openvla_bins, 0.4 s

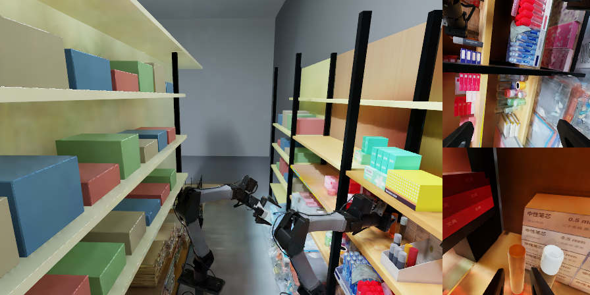R 699 289 988, 93 4 36, 34 20 -92, 30. L 253 324 1142, 86 48 -18, -48 88 5, 92. Camera 574, 0 -98 -21

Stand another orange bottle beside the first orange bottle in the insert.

136 128 130 128 128 128 79 128 128 128 128 128 128 254
